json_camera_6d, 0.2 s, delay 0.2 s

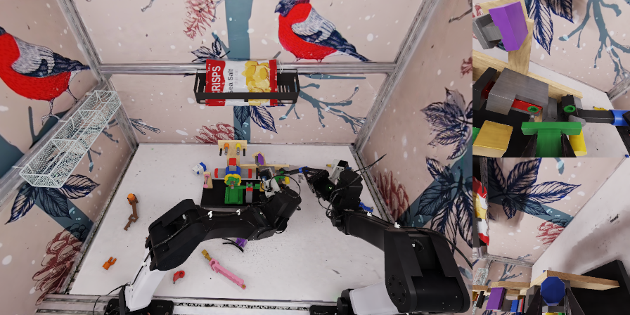R 251 50 811, -41 -50 76, 43 63 64, 18. L 147 89 804, 16 -54 83, 87 -32 -37, 19. Camera 802, -2 -70 -72
{"right": {"position": [0.251, 0.050, 0.811], "rotation": [0.806, -0.590, 0.047, 0.427, 0.635, 0.644], "gripper": 0.018}, "left": {"position": [0.147, 0.089, 0.804], "rotation": [-0.461, -0.782, -0.419, 0.873, -0.318, -0.369], "gripper": 0.019}}

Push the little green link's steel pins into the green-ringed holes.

{"right": {"position": [0.252, 0.050, 0.811], "rotation": [0.805, -0.591, 0.047, 0.428, 0.634, 0.644], "gripper": 0.005}, "left": {"position": [0.148, 0.087, 0.806], "rotation": [-0.460, -0.783, -0.418, 0.874, -0.317, -0.368], "gripper": 0.006}}
